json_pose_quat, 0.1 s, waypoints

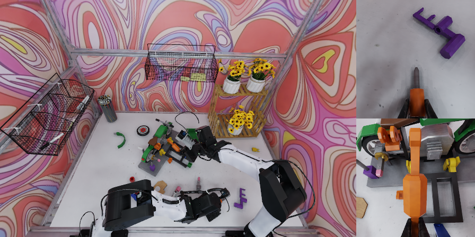R 348 -20 121, 31 67 -68, 86 -50 -9, 7. L 140 -188 16, 34 -67 -66, -90 -44 -1, 15. Camera -90 15 818, 70 -1 -72, 0 -100 2
{"right": {"position": [0.348, -0.020, 0.121], "rotation": [0.236, -0.801, -0.444, -0.325], "gripper": 0.007}, "left": {"position": [0.140, -0.188, 0.016], "rotation": [0.214, 0.773, -0.481, 0.353], "gripper": 0.015}}

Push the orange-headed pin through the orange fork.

{"right": {"rotation": [0.238, -0.802, -0.442, -0.323], "gripper": 0.000}, "left": {"position": [0.160, -0.158, 0.056], "rotation": [0.218, 0.773, -0.477, 0.357], "gripper": 0.000}}
